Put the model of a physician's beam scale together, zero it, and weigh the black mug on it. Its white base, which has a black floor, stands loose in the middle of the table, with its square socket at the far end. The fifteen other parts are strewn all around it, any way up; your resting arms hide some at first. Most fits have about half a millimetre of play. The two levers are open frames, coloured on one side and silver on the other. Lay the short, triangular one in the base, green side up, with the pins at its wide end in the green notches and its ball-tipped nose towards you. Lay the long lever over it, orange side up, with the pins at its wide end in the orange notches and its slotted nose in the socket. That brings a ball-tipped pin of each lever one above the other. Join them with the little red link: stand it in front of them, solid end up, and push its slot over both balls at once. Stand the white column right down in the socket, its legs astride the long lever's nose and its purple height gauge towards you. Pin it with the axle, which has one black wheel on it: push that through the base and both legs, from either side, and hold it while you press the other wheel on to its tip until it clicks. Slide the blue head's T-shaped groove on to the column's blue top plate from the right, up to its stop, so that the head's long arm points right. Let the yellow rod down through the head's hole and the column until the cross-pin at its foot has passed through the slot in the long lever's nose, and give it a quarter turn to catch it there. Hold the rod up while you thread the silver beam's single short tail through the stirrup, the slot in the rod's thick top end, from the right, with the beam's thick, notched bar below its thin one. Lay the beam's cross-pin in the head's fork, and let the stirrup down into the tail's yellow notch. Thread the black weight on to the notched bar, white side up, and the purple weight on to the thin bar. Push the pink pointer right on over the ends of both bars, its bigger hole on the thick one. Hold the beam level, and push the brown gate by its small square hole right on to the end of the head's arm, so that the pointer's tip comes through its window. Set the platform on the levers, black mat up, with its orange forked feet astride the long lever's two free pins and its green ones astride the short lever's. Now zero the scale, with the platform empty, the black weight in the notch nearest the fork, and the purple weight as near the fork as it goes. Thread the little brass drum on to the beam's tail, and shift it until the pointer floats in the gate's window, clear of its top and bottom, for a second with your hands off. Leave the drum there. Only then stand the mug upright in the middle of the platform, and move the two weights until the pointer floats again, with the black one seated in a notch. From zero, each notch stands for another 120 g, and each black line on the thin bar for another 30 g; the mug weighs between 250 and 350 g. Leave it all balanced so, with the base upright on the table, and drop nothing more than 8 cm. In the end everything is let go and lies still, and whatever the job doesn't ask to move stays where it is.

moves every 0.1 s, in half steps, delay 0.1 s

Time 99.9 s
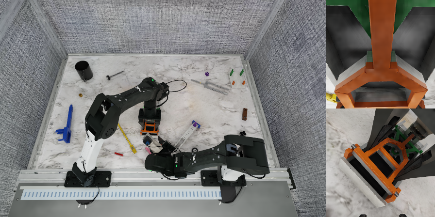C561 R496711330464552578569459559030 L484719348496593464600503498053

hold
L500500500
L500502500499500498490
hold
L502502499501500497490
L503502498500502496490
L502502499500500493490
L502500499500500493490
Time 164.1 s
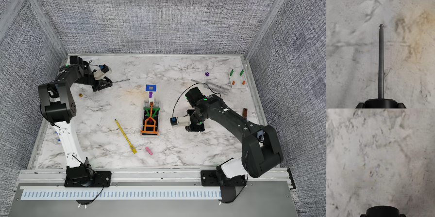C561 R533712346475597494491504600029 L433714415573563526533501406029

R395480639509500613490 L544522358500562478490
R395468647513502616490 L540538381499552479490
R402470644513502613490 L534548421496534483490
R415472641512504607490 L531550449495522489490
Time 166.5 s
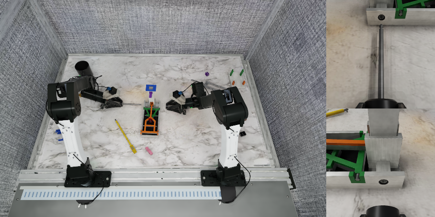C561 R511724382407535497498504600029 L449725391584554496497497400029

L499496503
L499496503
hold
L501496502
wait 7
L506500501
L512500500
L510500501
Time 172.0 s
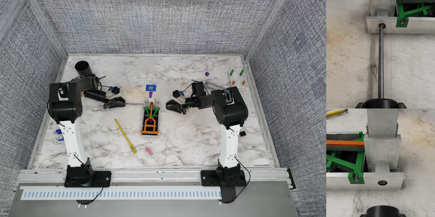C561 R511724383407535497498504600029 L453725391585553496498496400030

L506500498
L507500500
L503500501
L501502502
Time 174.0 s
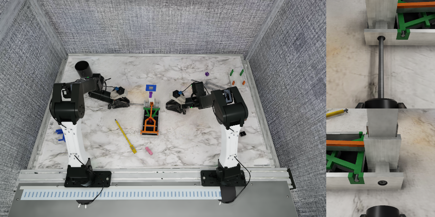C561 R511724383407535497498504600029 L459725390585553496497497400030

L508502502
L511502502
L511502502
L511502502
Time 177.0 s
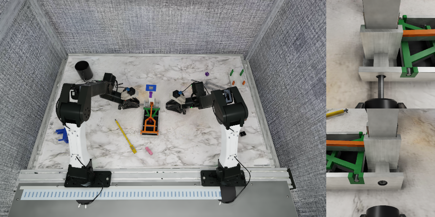C561 R511724383407535497498504600029 L473725390585552495497496400030

L507500503501498497500
L509500503
L511500502
L508500502
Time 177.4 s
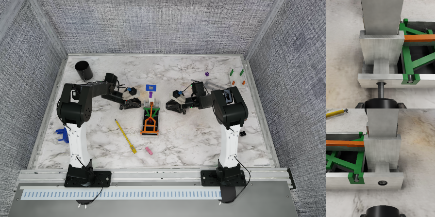C561 R511724383407535497498504600029 L475725390585552495497496400030

L509500503
L509500503
L507500503
L508500502
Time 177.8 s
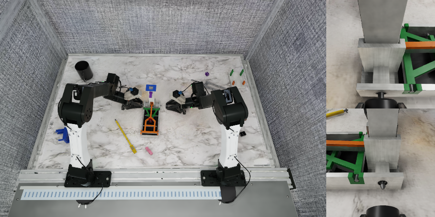C561 R511724383407535497498504600029 L477725389586551495497496400030

L508500502
L507500500
hold
hold
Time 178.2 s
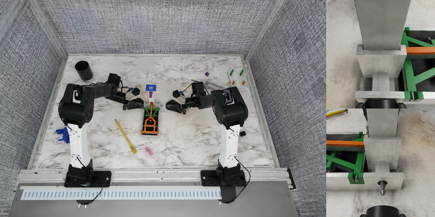C561 R511724383407535497498504600029 L478725389586551496497496400030

hold
hold
R496500500
R489502502
R487502501
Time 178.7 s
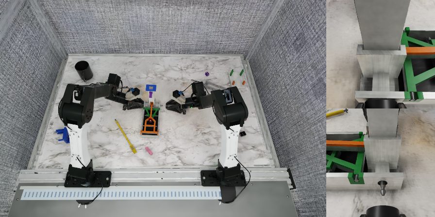C561 R511724383407535497498504600029 L478725389586551496498496400030

R489502502
R492504503
R496504505
R495504503
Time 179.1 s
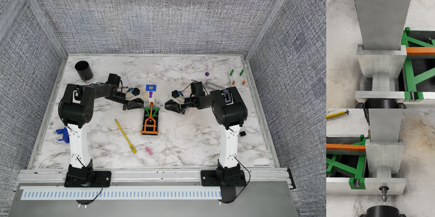C561 R509724382406535496497504600029 L478725389586551496498496400030

R495506503
R495506503
R495506503
R495506503
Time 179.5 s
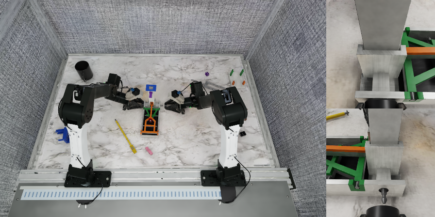C561 R509723382406535496497504600029 L478725389586551496498496400030

R495506503
R497508502
R498508504
R499510503
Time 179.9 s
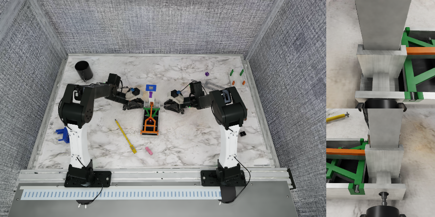C561 R508723382406534496497504600029 L478725389586551496498496400030

R499510503
R501510502
R501510502
R500508500
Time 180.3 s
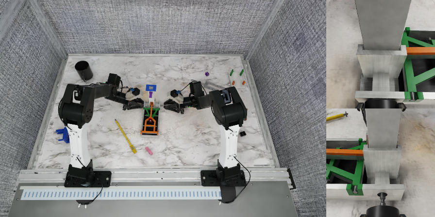C561 R508723383406535497498503600029 L478725389586551496498496400030

R500508500
R501506497
R501506497
R501506497
R502504499
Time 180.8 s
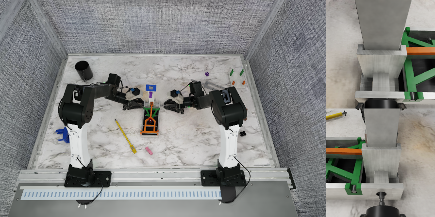C561 R508724383406535497498504600029 L478725389586551496498496400030

R502504499
R500500500
hold
hold
R500500500
R497500499
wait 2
R496500500
R496500500
R496500500
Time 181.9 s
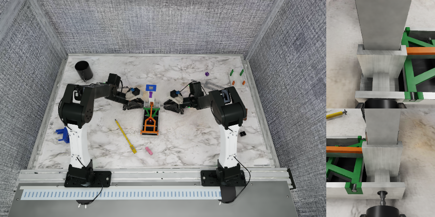C561 R508724383407535497498504600029 L478725389586551496498496400030

R496500500
R497500502
R497500502
R497500502
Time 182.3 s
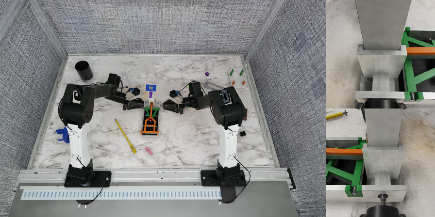C561 R507724383406535497498504600029 L478725389586551496498496400030

R497500502
R497500502
R497500502
R497500502
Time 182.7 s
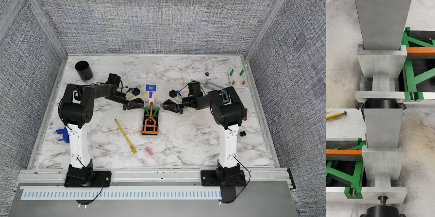C561 R507724383406535496498505600029 L478725389586551496498496400030

R497500502
R496500500
R496502500
hold
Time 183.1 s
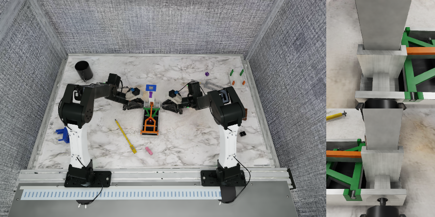C561 R506724383406535497498504600029 L478725389586551496498496400030

hold
hold
hold
R489498498 L503496501501502497490
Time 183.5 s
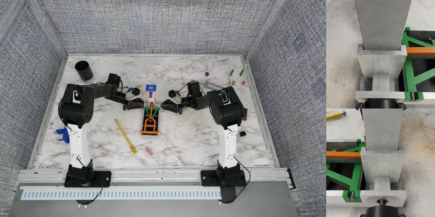C561 R506724383406535497498504600029 L478725389586551496498496400030

R477496498501498502490 L506492498
R473492496504494502490 L514488496501506494490
R474488493505492504490 L520484494502508492490
R477484491504492507490 L527480490502510489490
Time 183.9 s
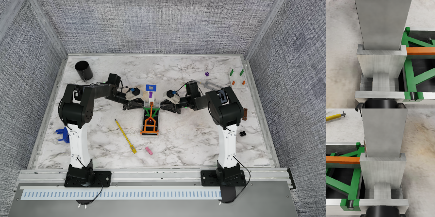C561 R504724383407535497498504600029 L478725389586551496498496400029

R474480489505490508490 L533476488503510486490
R470478486508488509490 L538472485502512484490
R465474482509484511490 L545468481502514482490
R465474482511486510490 L543468482502514482490
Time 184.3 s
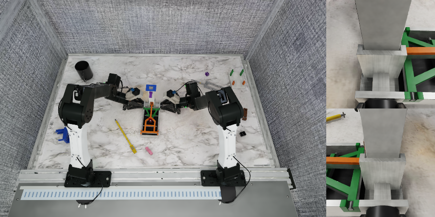C561 R503724383407535497498504600029 L478725389586551496498496400029

R466474484511486510490 L543468482502514482490
R466474484511486510490 L543468482502514482490
R466474484511486510490 L543468482502514482490
R466474484511486510490 L543468482502514482490
R466474484511486510490 L543468482502514482490
R475480487507488507490 L532476487502512484490
R483486492506492506490 L523482492502508489490
R483486492506492506490 L522482493501508490490
R487490494505494504490 L516486495502506492490
R492492495504496502490 L511490498501504494490
R496496498501498502490 L506492498500502496490
R496496498 L506492498
R500498500 L501496502501502497490
R503502501500500500490 L497498502500500500490
R508504502499502498490 L492502505499498503490
R508504502 L492502505
R508504502 L492502505
R506504501 L492502505
R506504501 L492502505
R504504500 L492502505
R504504500 L492502505
R504504500 L492502505
R503504498 L493502504
R503504498 L493502504
R503504501 L495502503
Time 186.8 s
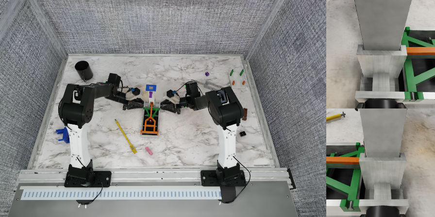C561 R503724383407536497498505600029 L478725389585552496498496400029

R503504501 L497502502
R502504499 L497502502
R502504499
hold
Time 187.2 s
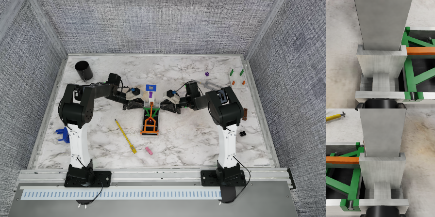C561 R504724383407536497498505600029 L478725389585552496498496400029

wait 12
R500502500500500500516 L498500501500500500516
R500500500500500500516 L499498503500500500516
R500500500500500500515 L500498500500500500512
R498492501 L507504488
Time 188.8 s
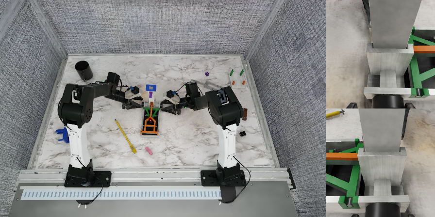C561 R504726383407537497499505600043 L477724391585552498499497400044

R498492501 L509506487
R498492501 L509506487
R498492501 L509506487
R498492501 L509506487
R514488496501498502500 L492498484
R528484492498496501500 L479492482496504500500
R536482489 L471486481494504502500
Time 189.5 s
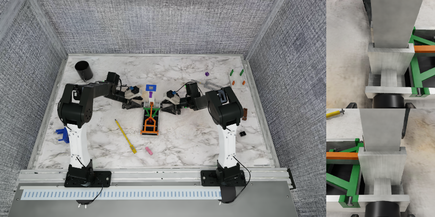C561 R505726383407536497498505600044 L477724391585552497499497400044

R528480489 L472484482493504500500
R520476490 L476476492497502499500
R513474491 L481474496
R516470495501498502500 L483474496
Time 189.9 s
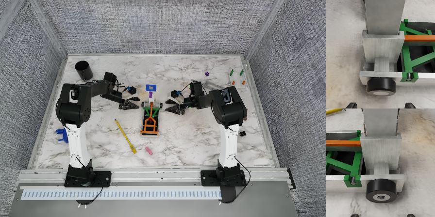C561 R509725383407537496498506600044 L473724390585553496498495400044

R515468497 L483474499502502496500
R514466500505498504500 L482472502
R513466501507498503500 L484472501502500496500
R508464502508498505500 L487472501
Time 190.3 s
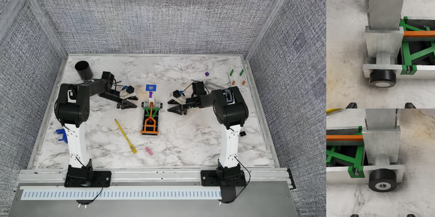C561 R512725382407538496499508600044 L470723391585553496498496400044

R504464502508498505500 L492476495
R498464501508496505500 L495476496
R496464500508496505500 L498476497
R496464500509496506500 L499476498
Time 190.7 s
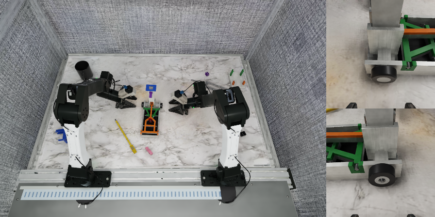C561 R514725382408538497500509600044 L469723391584553496498496400044

R495464503509496506500 L499476498
R495468503508496505500 L499476498
R496478500505498504500 L499478498
R497488499 L500482500
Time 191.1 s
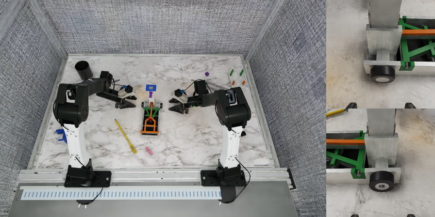C561 R514722382407537497499506600044 L469722390585553496498496400044

R498494501 L502488499
hold
hold
hold
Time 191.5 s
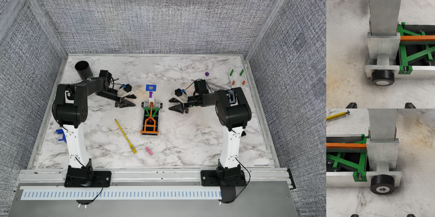C561 R514721382407536497498505600044 L469719390585552496498496400044

hold
R513504499495504496500 L487498499497498502500
R527508497489506490500 L474494500496498505500
R539486498483520480500 L439482501491484513500
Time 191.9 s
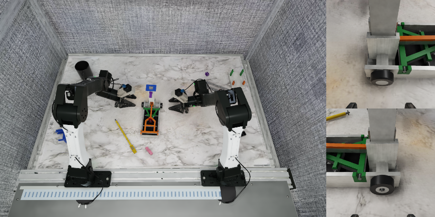C561 R514721382407536497499506600044 L468719390585552496498495400044

R547466503479530471500 L410472501487472520500
R539452506483534470500 L379466490482456528500
R533460503482532471500 L362470477475446535500
R527496497479526478500 L355484460468438535500
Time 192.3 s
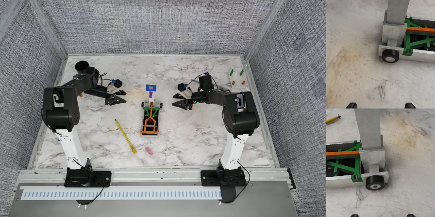C561 R519710384410543506510507599044 L453711392582557508514495401044

R522526493479518482500 L355492453463432536500
R515536493481512486500 L357502437461428535500
R513532494486508490500 L360504431460426533500
R511528495489508490500 L364506419460422530496
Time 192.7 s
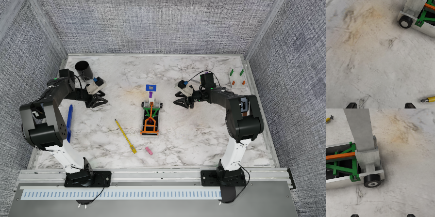C561 R520708384413548510517511598044 L429704384567569528548489413044

R509526496490506492500 L366510410462418529500
R507524496491506494500 L374516398462416527500
R505518497492504495500 L380518392461414525500
R503512498 L390522385465412523500
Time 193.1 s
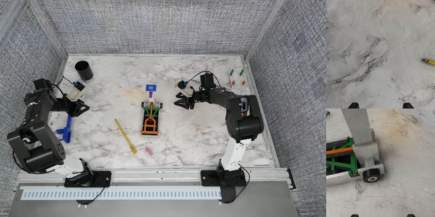C561 R521710384415551510520513597044 L407701369543580541580487441041

R502508499 L397526381464410521500
R500506500 L411530377467410519500
R498504501 L418530377470410517500
R498504501 L435530392475422514500
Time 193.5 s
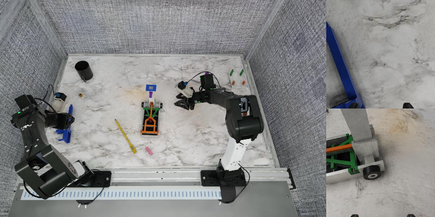C561 R521711384415552510521514597044 L392700349515588546598492483041

L446528409479434511500
L463526443483456506500
L476526466484474505500
L485524484488486503500
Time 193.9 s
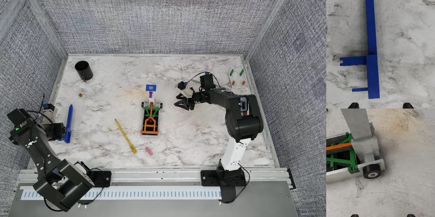C561 R521712383415552510521515597044 L386700336498590543599496512041

L487522487489490502500
L487520491489492502500
L487518491491492504500
L488516493492494503500
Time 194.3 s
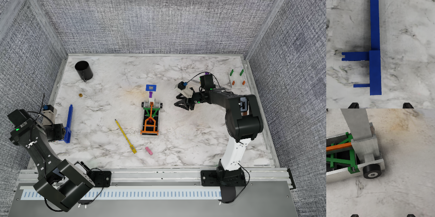C561 R521712383415552510521515597044 L385701335496591541599497516041

L492512498496496500500
L494506502
L495500503
hold
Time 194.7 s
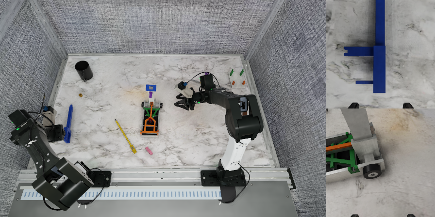C561 R521712383415552510521515597044 L384703334495592538598498518041

hold
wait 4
L495522515502500503500
L490542528505500504500
L489542526
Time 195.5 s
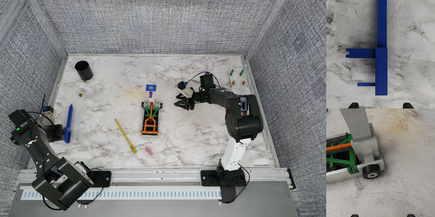C561 R521712384415552510521515597044 L383705334494592538598498519041

L490538525
L490530525503500505500
L495524518
L499524513
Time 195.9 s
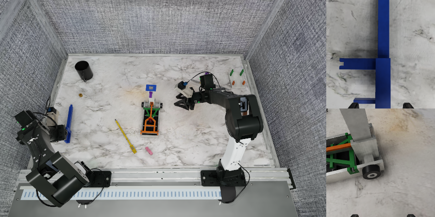C561 R521712384415552510521515597044 L383712337495592539598498518041

L499520510499500503500
L501516509
L500510504
L499504503
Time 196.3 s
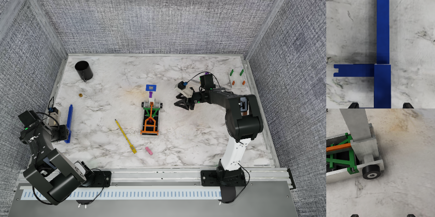C561 R521712384415552510521515597044 L382714339495592538598498518041

hold
L503504501
L503504501
L500510504
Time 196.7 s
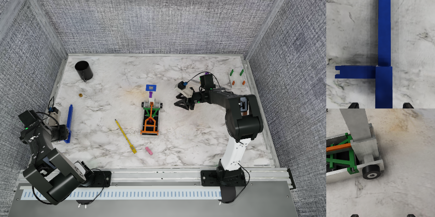C561 R521712384415552510521515597044 L382714339494592539598499518041

L497514507501498502500
L495516510
L494510509
L497508509
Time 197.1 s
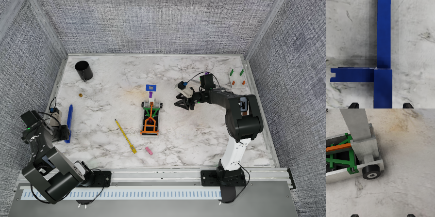C561 R521712384415552510521515597044 L382717339494592538598499519041

L498512508
L502516506499502498500
L500516504
L499508503
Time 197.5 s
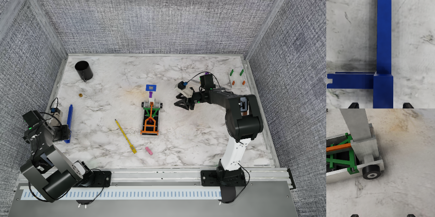C561 R521712384415552510521515597044 L382719340494592538598498519041

hold
hold
hold
L501500502500500500460
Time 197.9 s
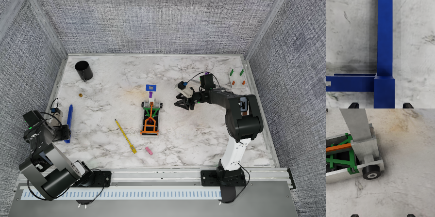C561 R521712384415552510520515597044 L382719341494592538598498519041

L501500502500500500460
L503500501500500500483
L500500500500500500484
L500500500500500500484
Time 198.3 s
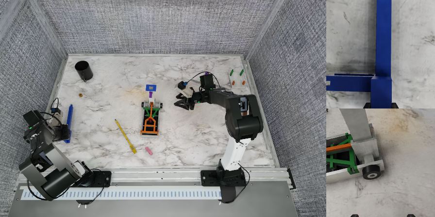C561 R521712384415552510520515597044 L382719341494592538598499519017

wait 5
L504474502503502501490
L506450506505504504490
L539424520520520516490
L567404538537536531490
L594396549550548541490
L605406549553552545490
